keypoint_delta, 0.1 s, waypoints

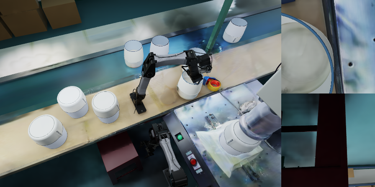R 10 1441 404, -59 72 -37, 49 -5 -87, 92. L 375 882 731, 37 93 5, 27 -6 -96, 50. Camera 1816, -1 82 58, 100 1 0

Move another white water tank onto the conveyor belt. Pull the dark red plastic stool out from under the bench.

R504524489491490496485482493 L500490498507496501510498492
